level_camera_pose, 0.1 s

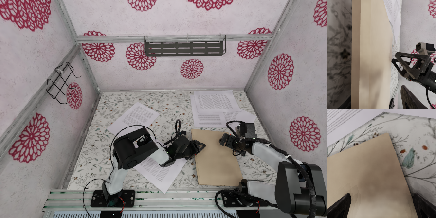R 352 799 431, -14 86 48, 89 33 -33, 94. L 192 784 403, 85 39 36, 40 -91 4, 56. Camera 832, -1 75 66, 100 2 0
R588700358486586548589533467094 L548696351585539536540409504056

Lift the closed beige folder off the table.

R590694357469581549579551467094 L547692350587533536535406501015
